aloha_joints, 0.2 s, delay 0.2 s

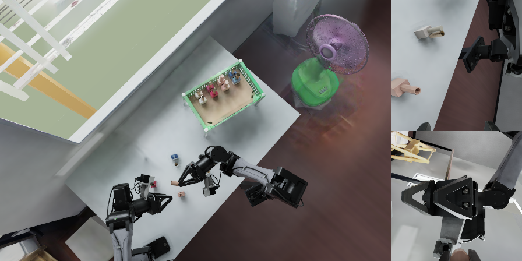R joints 35 88 39 53 -67 -104, 205 24 239, -19 98 3, -27 -9 96, 17. L joints -18 73 57 -59 58 -1, 183 104 193, -14 -85 -51, -34 -45 83, 48. Camera 194 -35 1322, 15 -8 -99, -46 -89 0
[-0.317, 1.277, 0.992, -1.028, 1.021, -0.014, 0.52, 0.605, 1.533, 0.679, 0.921, -1.161, -1.811, 0.18]

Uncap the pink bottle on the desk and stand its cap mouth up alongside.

[-0.398, 1.454, 1.384, -1.183, 1.049, -0.454, 0.53, 0.587, 1.567, 0.546, 1.264, -1.150, -1.876, 0.00]
